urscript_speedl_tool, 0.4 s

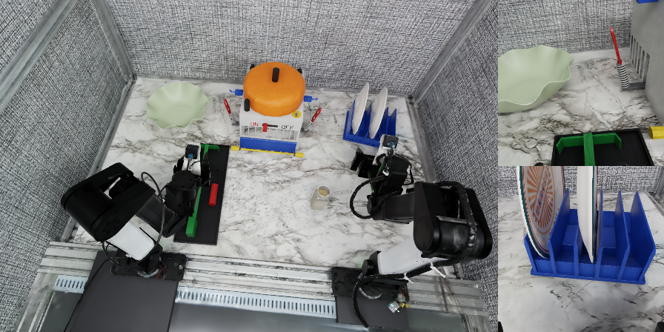R 405 770 509, 18 34 92, 98 1 -20, 95. L -147 753 488, 9 17 98, 99 9 -11, 44. Camera 871, 1 86 51, 100 -1 0

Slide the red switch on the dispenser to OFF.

speedl(in_tool([0.000, 0.000, 0.000, 0.00, 0.00, 0.00]), a=5) # right
rq_move(0) # right
speedl(in_tool([0.005, 0.110, -0.035, -0.13, 0.04, -0.01]), a=5) # left
rq_move(136) # left
